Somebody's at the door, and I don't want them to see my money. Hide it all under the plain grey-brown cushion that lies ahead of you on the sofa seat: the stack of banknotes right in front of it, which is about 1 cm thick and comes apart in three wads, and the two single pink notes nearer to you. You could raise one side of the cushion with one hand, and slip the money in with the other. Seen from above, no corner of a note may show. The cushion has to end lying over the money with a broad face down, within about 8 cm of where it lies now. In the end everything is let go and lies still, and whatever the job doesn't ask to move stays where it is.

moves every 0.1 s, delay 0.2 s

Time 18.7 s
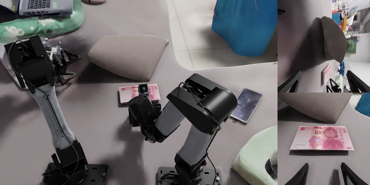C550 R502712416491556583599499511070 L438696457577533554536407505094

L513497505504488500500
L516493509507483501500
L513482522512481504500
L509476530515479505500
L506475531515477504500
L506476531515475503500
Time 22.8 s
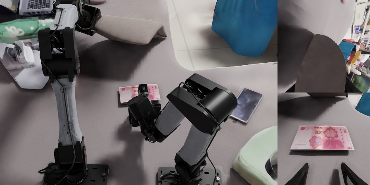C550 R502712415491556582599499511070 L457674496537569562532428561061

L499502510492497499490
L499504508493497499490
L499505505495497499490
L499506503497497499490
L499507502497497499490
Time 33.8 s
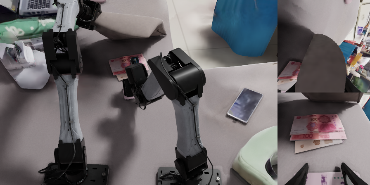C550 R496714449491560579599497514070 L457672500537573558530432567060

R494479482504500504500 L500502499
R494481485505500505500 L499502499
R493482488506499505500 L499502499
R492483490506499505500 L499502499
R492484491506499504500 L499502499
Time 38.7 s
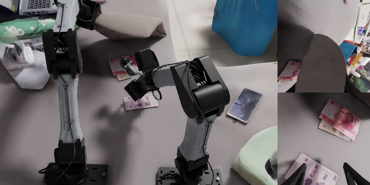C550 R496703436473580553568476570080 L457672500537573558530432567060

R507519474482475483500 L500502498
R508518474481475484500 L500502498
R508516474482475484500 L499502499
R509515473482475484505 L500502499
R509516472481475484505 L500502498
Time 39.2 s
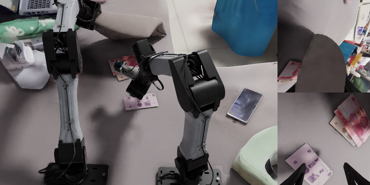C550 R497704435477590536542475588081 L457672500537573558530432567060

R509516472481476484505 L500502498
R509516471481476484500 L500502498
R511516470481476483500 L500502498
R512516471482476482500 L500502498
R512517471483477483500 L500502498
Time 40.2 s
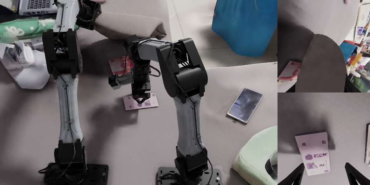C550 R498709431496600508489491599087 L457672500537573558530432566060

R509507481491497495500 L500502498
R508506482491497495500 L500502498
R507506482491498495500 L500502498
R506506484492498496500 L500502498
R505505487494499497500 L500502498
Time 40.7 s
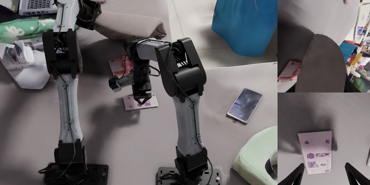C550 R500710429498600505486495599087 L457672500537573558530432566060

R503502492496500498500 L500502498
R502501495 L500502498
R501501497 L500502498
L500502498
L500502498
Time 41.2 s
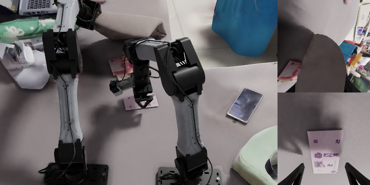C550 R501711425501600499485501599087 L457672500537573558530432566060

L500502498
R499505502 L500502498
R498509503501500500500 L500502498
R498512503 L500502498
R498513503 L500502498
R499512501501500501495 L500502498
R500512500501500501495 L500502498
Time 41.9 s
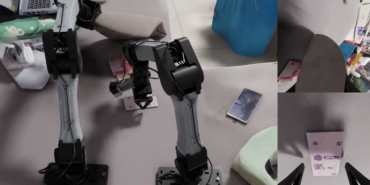C550 R500713426501600499484501599087 L457672500537573558530432566060

R500511499 L500502498
R500510500 L500502498
R500509500 L500502498
R500508499 L500502498
R501507498 L500502498
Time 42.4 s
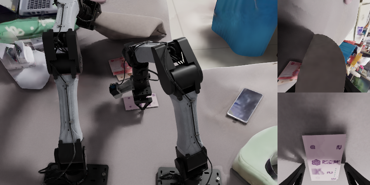C550 R500715426501600500484500599083 L457672500537573558530432566060

R501506498 L500502498
R501505498499500500476 L500502498
R501505498499500500476 L500502498
R501505498499500500488 L500502498
R501504498499500500495 L500502498
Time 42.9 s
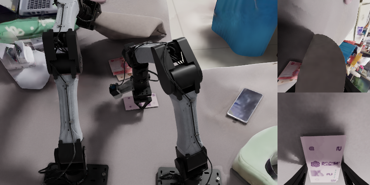C550 R500716426501600500484500599066 L457672500537573558530432566060

R501504498499500500495 L500502498
R501504498499500500495 L500502498
R501498498499500500505 L500502498
R501492497 L500502498
R501478498 L500502498
R501464498 L500502498
R501465499 L500502498
R499469502 L500502498
R499475502503500502500 L500502498
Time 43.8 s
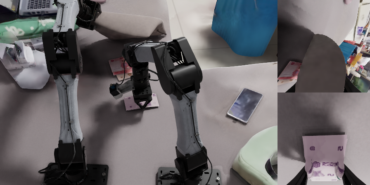C550 R501713425502600497484503599066 L457672500537573558530432566060

R498477502503500502500 L500502498
R497477504504500502500 L500502498
R497480505504500502500 L500502498
R498487505503500502500 L500502498
R499496501 L500502498
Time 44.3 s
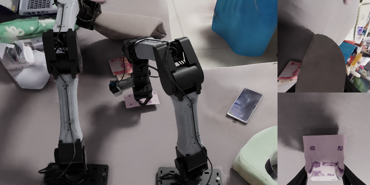C550 R500708426502600499484501599066 L457672500537573558530432566060

L500502498
R499502500 L500502498
L500502498
R499502501 L500502498
R499502501 L500502498
L500502498
L500502498
L500502498
L500502498
L500502498
R495501515506500501500 L500502498
R490500530512499502500 L500502498
R491500531512499502500 L500502498
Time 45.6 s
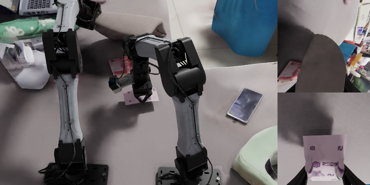C550 R500706426501600500484500599066 L457672500537573558530432566060

R490501538515499502500 L500502498
R490502542516499501500 L500502498
R492502537514500500500 L500502498
R491501542516500501500 L500503498
R491500545518500501500 L500502498
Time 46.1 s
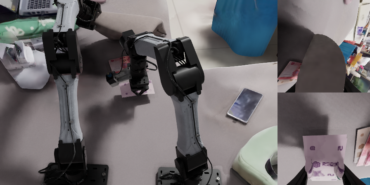C550 R495706439496599517483483597066 L457672500537573558530432566060

R492500539516500501500 L500502498
R491500543517500501500 L500503498
R490499547519500501500 L500502498
R491498543517501501500 L500502498
R491500543514501501500 L500502498
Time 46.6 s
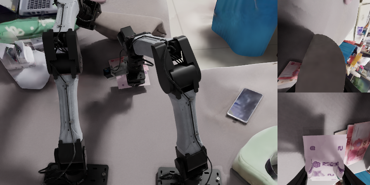C550 R491706451492594533482467592066 L457672500537573558530431566060

R492502544511501500500 L500503498
R493507541509501500500 L500502498
R498512534506502499500 L500502498
R503510521504502499500 L500502498
R504505515504502499500 L500503498
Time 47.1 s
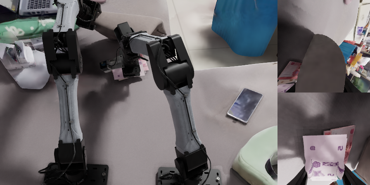C550 R487708463490591540482459589066 L457672500537573558530431566060

R504501510504502499514 L500502498
R503500510504502499512 L500502498
R503501509504502499507 L500502498
R503501509504502499500 L500503498
R504491502503502499500 L500502498
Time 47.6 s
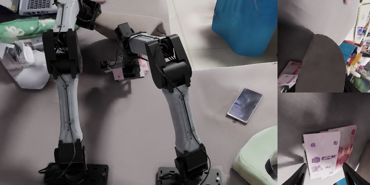C550 R487709465491591541482458589077 L457672500537573558530431566060

R506481495 L500502498
R509472479 L500502498
R512464464 L500502498
R515463455502502499500 L500502498
R516469455502503500500 L500502498
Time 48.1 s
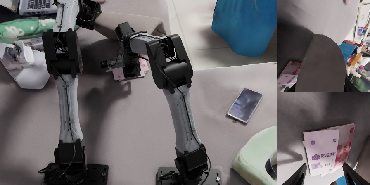C550 R490706461492591541482458589077 L457672500537573558530431566060

R514479457501504500500 L500503498
R521488458499506499500 L500502498
R526490461498508499500 L500502498
R530489463499510499500 L500503498
R534488465499512499500 L500502498
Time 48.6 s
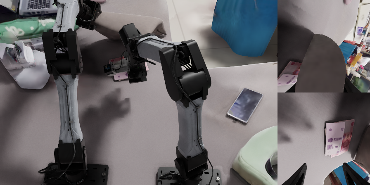C550 R495696445492590542483457589077 L457672500537573558530431566060

R537490466498513499500 L500503498
R540492468497513499500 L500502498
R542494467497514499500 L500502498
R541495466497513499500 L500503498
R538495466496513499500 L500502498
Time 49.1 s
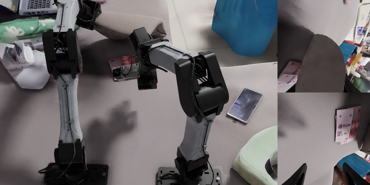C550 R507691433496591541493459591077 L457672500537572558530431566060

R528497475497510498500 L500503498
R524499478497509498500 L500503498
R522502479497508498500 L500503498
R523502478497508498500 L500503498
R521500481498507499500 L500502498
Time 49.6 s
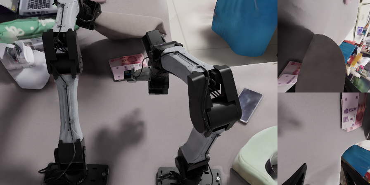C550 R516689424500592539502461592077 L457672500537572558530431566060

R518500483498507499500 L500502498
R516502485498506499500 L500503498
R514503486498505499500 L500503498
R513503486498505499500 L500502498
R513502487498505499500 L500502498
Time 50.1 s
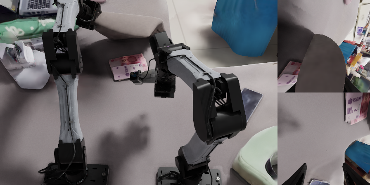C550 R521688420502593538507462592077 L457672500537572558530431566060

R512502487498505499500 L500503498
R510502489499504499500 L500502498
R507503490499504499500 L500502498
R506504492499503499500 L500502498
R506504493499503499500 L500503498
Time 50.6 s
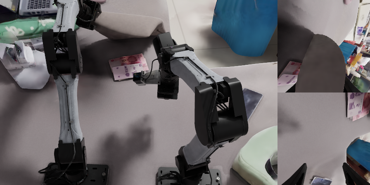C550 R523687418503593537509463592077 L457672500537572558530431566060

R506504493499503499500 L500502498
R506504493499503499500 L500503498
R505503494499503499500 L500503498
R503501497 L500502498
R502500499 L500502498
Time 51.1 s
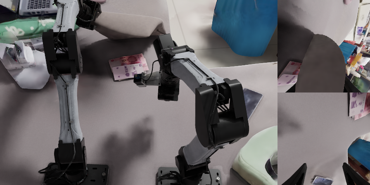C550 R524688417504593536510464593077 L457672500537572558530431566060

L500503498
L500503498
L500503498
L500503498
L500503498
L500503486500501499490
L501504474502502499490
L502504464504503500490
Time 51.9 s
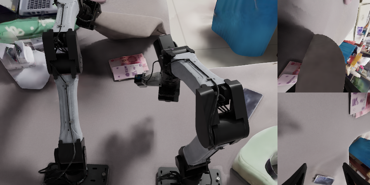C550 R525688416505593536511464593077 L457673500537572559530431566060

L503502458503504499490
L503501453502504499490
L503500451502505499490
L503500450503506499490
L503501450504506499490
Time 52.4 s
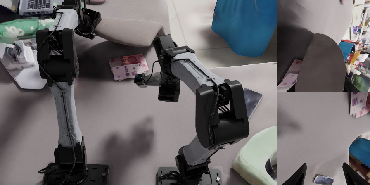C550 R525688416505593536511464593077 L457675489536566566532425558060

L504504452506506499490
L505506454508507499490
L506508459511506500490
L506509463513506500490
L507510468514506500490
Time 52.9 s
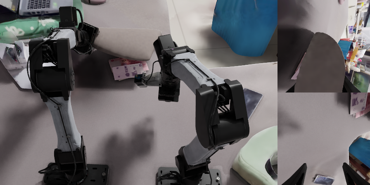C550 R525688416505593536511464593077 L456680472535557574534418547060

L506510473514506500490
L505503482510506499490
L505501485509506499490
L505501486509506499490
L506498488507505499490
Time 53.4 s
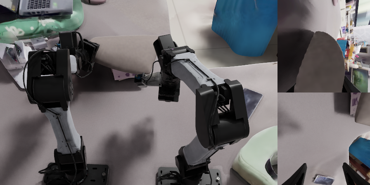C550 R525688416505593536511464593077 L457686465535547581535413535059

L506497488507505499490
L506498489506505499490
L505498489507505499490
L505496492505505499490
L505497493505505499490
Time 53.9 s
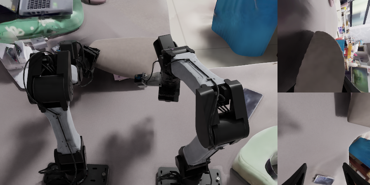C550 R525688416505593536511464593077 L457689462535541584536411528059

L505498493506505499490
L505499493507505499490
L505498493506505499490
L505496495505505499490
L505494496504506499490
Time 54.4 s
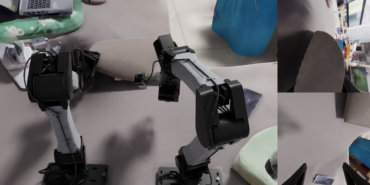C550 R525688416505593536511464593077 L457691460535537586536410524059

L505493497503506500490
L506493497503506500490
L506493497502506500490
L506493497502506500490
L506493497502506500490
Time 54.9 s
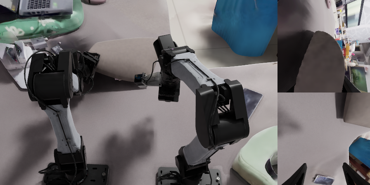C550 R525688416505593536511464593077 L457692460535535587535409523059

L505493497502505500490
L505493498502505500490
L506493498502504500490
L506493499502503500490
L505494499502503500490
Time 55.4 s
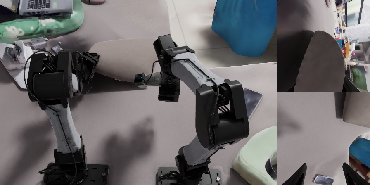C550 R525688416505593536511464593077 L456692459536535586536409522059

L504494500502502500490
L504494501
L504495501
L502496501
L502496501
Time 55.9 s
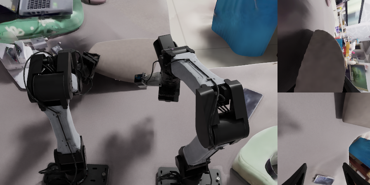C550 R525688416505593536511464593077 L457692458537536586536410522059

L501496501
L501496501
L501496502
L501497501
L501497502
L500497502
L500497502
L500497502
L500498502502500500536
L500499502502500500536
L499499502502499500526
L496497504502498501500
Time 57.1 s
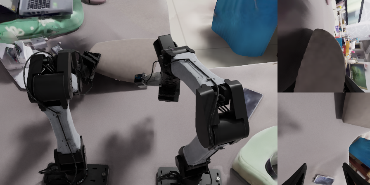C550 R525688416505593536511464593077 L458692457540536584536409522093

L494496506502497501500
L494496506503497501500
L489492496503496501500
L485488486503496501500
L482484477502497501500
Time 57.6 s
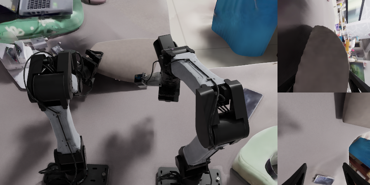C550 R525688416505593536511464593077 L459693456541537583536409522094

L480477474504498502500
L481476473503499502500
L483482470
L480482469493500504500
L477480469487500506500
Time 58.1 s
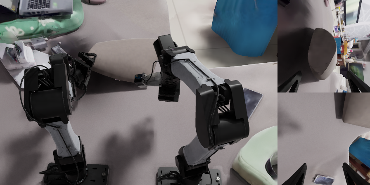C550 R525688416505593536511464593077 L452686447539534586535409520094

L475475470482501508500
L474473472478502510500
L484488476481502507500
L495504479485502503500
L501514482489501500500
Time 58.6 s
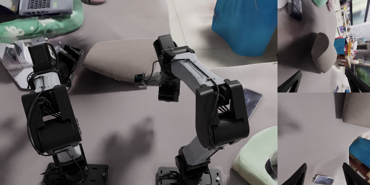C550 R525688416505593536511464593077 L442672440533548581544416532094

L499507489494500500500
L497500494
L496497497
L496495499
L497494500
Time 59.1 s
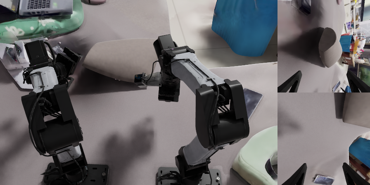C550 R525688416505593536511464593077 L443677435535557574544420540094

L498494501
L499495502
L499496502
L499497502
L499497502
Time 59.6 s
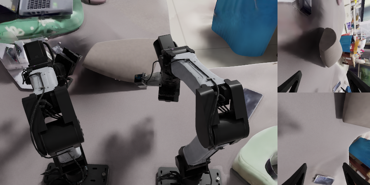C550 R525688416505593536511464593077 L442676435535556575544420540094

L499498502
L499498502
hold
hold
hold
hold
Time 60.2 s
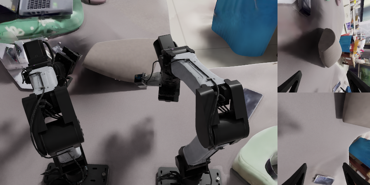C550 R525688416505593536511464593077 L442676435535556575545419539094

hold
hold
hold
hold
hold
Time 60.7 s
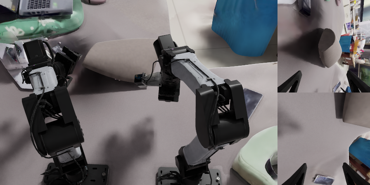C550 R525688416505593536511464593077 L442676435534556575545420539094

hold
hold
hold
hold
hold
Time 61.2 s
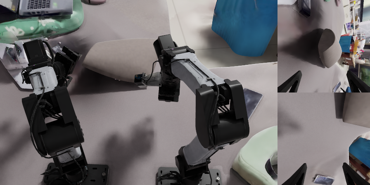C550 R525688416505593536511464593077 L442675435534556576545420539094

hold
hold
hold
hold
hold
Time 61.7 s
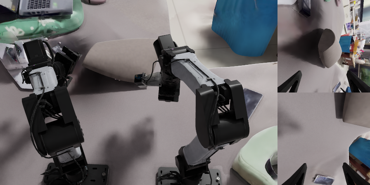C550 R525688416505593536511464593077 L442675435534556576545419539094

done
